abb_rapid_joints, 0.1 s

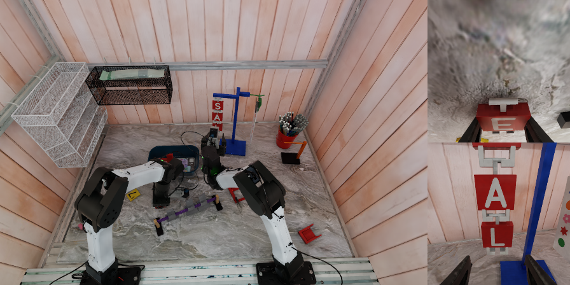R joints 36 125 71 55 47 0, 519 -80 176, 98 -19 -1, -19 -98 0, 60. L joints -31 114 73 -58 -12 50, 284 172 15, -4 26 -97, -99 -14 1, 45. Camera -114 -51 893, 64 -2 -77, -3 -100 0
T_ROB_R: MoveAbsJ [36.1,125.5,70.6,54.8,47.0,0.2], vmax, fine, tool0;
T_ROB_R: g_MoveTo 59.6;
T_ROB_L: MoveAbsJ [-31.4,114.3,72.6,-57.8,-11.7,49.9], vmax, fine, tool0;
T_ROB_L: g_MoveTo 45.4;

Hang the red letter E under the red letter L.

T_ROB_R: g_MoveTo 60.2;
T_ROB_L: MoveAbsJ [-31.5,114.0,73.2,-58.7,-11.6,49.8], vmax, fine, tool0;
T_ROB_L: g_MoveTo 39.6;
